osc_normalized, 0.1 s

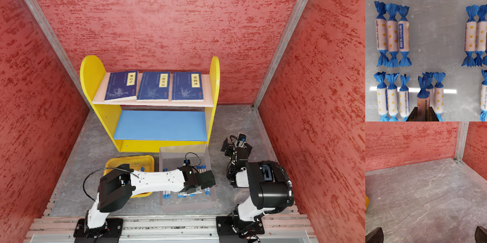R 372 -344 115, 95 -21 -23, -23 -97 -5, 93. L 164 -90 49, 32 -2 -95, 7 -100 4, 11. Camera -118 -62 887, 63 0 -77, -1 -100 -1

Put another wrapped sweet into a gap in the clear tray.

[0.000, 0.000, 0.000, 0.000, 0.000, 0.000, -1.00, 0.000, 0.000, 0.000, 0.000, 0.000, 0.000, 0.86]
